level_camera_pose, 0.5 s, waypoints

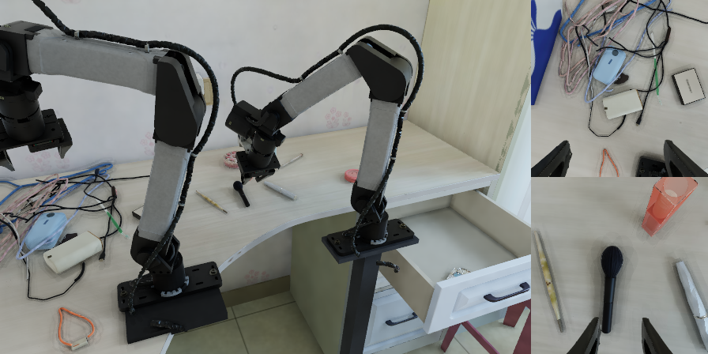R -40 540 915, -25 89 38, 91 7 42, 38. L -424 342 657, -26 87 41, 83 -1 55, 81. Camera 605, 0 50 86, 100 0 0
R490635479475589538591507542038 L394586414474587541583499555081

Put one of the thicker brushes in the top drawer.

R486631482469585543590512541036 L394586414474587541583499555082
